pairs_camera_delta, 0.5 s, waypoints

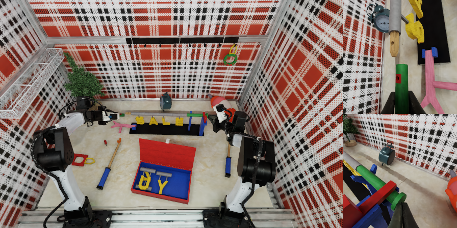R 216 16 943, -60 -40 69, 78 -47 40, 0. L -325 6 975, 62 -4 78, -2 100 7, 18. Camera 882, 0 -65 -76

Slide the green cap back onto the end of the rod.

R: position x=+0 y=+0 z=+0 rotation rx=+0.1 ry=+0.2 rz=-0.1 | L: position x=+4 y=-9 z=-10 rotation rx=+2.1 ry=+0.3 rz=+0.4 grip=-5
